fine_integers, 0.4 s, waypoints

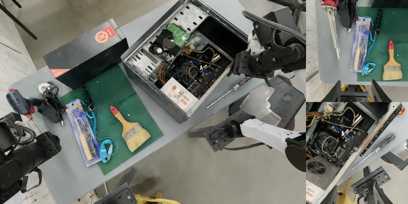R 195 -356 258, 19 -10 -98, -62 -79 -5, 54. L 302 288 270, 30 0 -95, 4 -100 1, 45. Camera 157 11 796, 17 -10 -98, -52 -86 0
19529,-35558,25790,29238,-10202,3343,5407,30231,28821,27007,31031,597,4763,4525

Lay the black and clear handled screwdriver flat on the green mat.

15972,-38582,24074,28764,-12511,3263,5474,27861,34358,30505,30767,315,6993,4614
